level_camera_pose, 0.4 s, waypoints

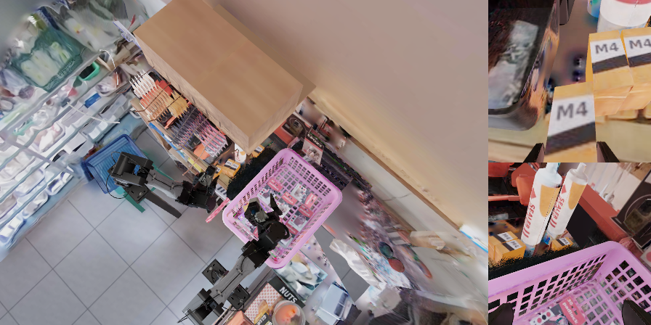R 65 1288 223, -8 31 95, 91 -36 19, 81. L -134 1469 362, 46 54 71, 83 1 -55, 38. Camera 1501, 0 96 27, 100 0 0
R516822306492531595591464519081 L466867340546554571583501445038

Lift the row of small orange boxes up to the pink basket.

R516822306492531595591464520082 L466867340546554571583501444024
